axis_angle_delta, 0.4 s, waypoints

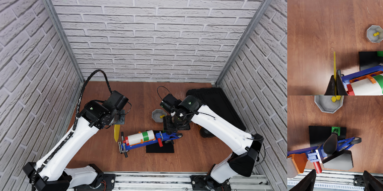R 221 -99 214, 17 1 -99, 4 -100 0, 77. L 243 193 272, 51 -1 -86, 0 -100 1, 3. Camera -115 66 891, 63 -1 -78, 1 -100 2

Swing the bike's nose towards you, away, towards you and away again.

right position: 0.1 0.2 -2.8; rotation: -0.04 -0.01 1.00 12.7; gripper: 7.8
left gripper: 0.0
